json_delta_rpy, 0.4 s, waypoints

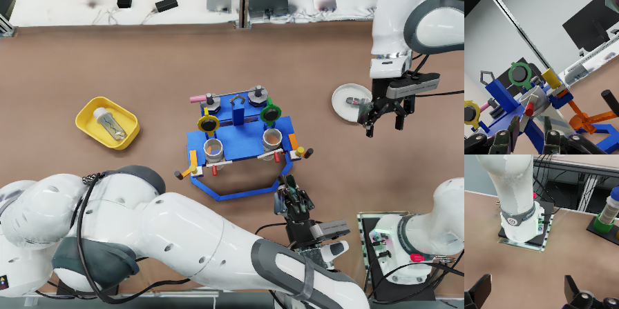R 273 -388 283, -69 -17 -71, -25 97 0, 84. L 137 -100 287, 98 21 -4, 14 -78 -61, 29. Camera -14 30 934, 33 2 -94, 0 -100 -2

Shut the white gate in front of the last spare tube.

{"right": {"position": {"x": 0.7, "y": -0.1, "z": 0.0}, "rotation": {"roll": 0.1, "pitch": 0.1, "yaw": 0.1}, "grip": 1.00}, "left": {"position": {"x": 16.1, "y": 10.9, "z": 1.4}, "rotation": {"roll": 0.0, "pitch": 1.7, "yaw": 0.6}}}
